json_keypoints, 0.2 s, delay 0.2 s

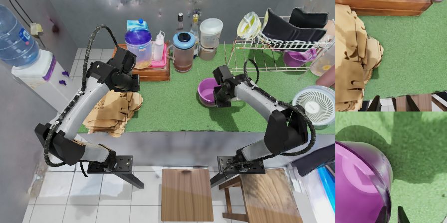R 286 -213 105, 26 2 -97, -96 -9 -26, 14. L 282 179 245, 44 -13 -89, -2 -99 13, 30. Camera -187 14 901, 47 2 -88, 1 -100 -2
{"right": {"points": [255.1, -215.7, 220.8, 302.3, -211.3, 109.3, 269.7, -214.5, 100.5]}, "left": {"points": [228.6, 194.5, 351.9, 281.0, 154.2, 248.6, 282.0, 204.1, 241.9]}}

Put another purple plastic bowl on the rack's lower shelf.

{"right": {"points": [257.9, -214.6, 217.9, 306.9, -209.4, 107.2, 274.7, -212.5, 97.9]}, "left": {"points": [228.7, 194.7, 351.9, 280.9, 154.3, 248.6, 282.1, 204.1, 241.9]}}
